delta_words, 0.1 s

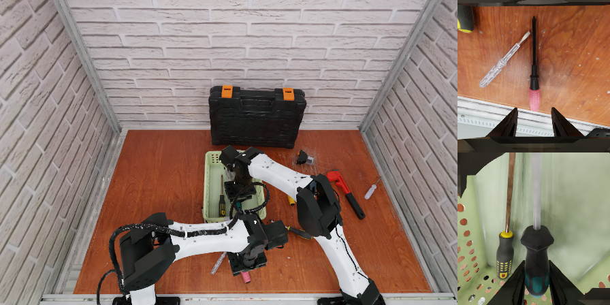R 28 858 475, -16 99 -4, 95 16 28, 31. L 50 835 239, -1 100 -2, 96 2 29, 51. Camera 891, 0 77 64, 100 0 0

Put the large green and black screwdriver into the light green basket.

R left 3 down 3 near 5 tipnear 1 close 31
